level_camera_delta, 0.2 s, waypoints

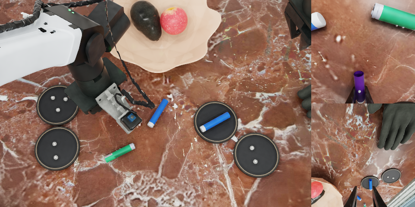R 244 559 327, 1 100 -4, 42 -4 -90, 23. L -107 704 262, 10 99 -11, -72 0 -69, 13. Camera 718, -1 94 35, 100 1 0

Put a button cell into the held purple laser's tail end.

R481528459502498501501 L523461492493495486494
